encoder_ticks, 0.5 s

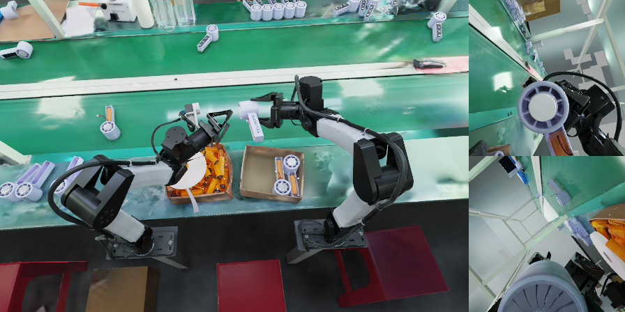R joints 14 94 57 10 -58 103, 371 -72 222, 26 94 -24, -62 -3 -79, 58. L joints -35 91 33 60 18 -77, 332 18 225, 62 -79 3, -21 -12 97, 91. Camera -151 3 899, 46 0 -89, -4 -100 -2
2204,3117,2697,2159,1392,3219,58,1654,3080,2418,2727,2249,1176,91

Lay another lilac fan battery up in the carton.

2204,3117,2697,2159,1392,3219,17,1632,3149,2459,2767,2223,1160,92
